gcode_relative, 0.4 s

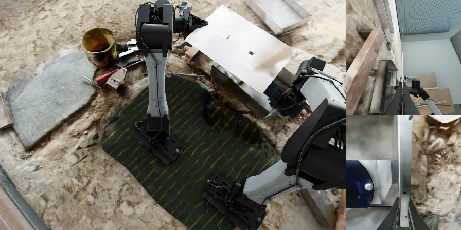R 362 -110 39, 19 -3 -98, -14 -99 0, 17. L 452 315 130, 70 -71 0, -5 -4 100, 3. Camera -118 0 688, 29 25 -92, 65 -76 0

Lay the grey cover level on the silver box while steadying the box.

T1 G91 G1 X0.0 Y0.0 Z0.0 A0.0 B0.0 C0.0 S0.0
T2 G91 G1 X0.3 Y-0.1 Z0.2 A-0.1 B0.2 C0.0 S0.4
